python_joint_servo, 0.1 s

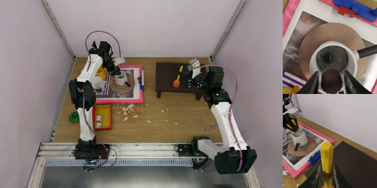R joints 3 60 59 -20 -34 -12, 330 -193 323, 75 59 -30, 62 -78 0, 10. L joints -9 124 120 -69 22 51, 470 167 153, 21 -41 -89, -89 -46 0, 24. Camera -173 16 950, 51 0 -86, 0 -100 0
right.servo_j([0.055, 1.054, 1.034, -0.347, -0.590, -0.217])
right.gripper.move(0.010)
left.servo_j([-0.159, 2.169, 2.092, -1.196, 0.375, 0.885])
left.gripper.move(0.024)

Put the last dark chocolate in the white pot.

right.gripper.move(0.000)
left.servo_j([-0.159, 2.154, 2.087, -1.187, 0.389, 0.876])
left.gripper.move(0.018)
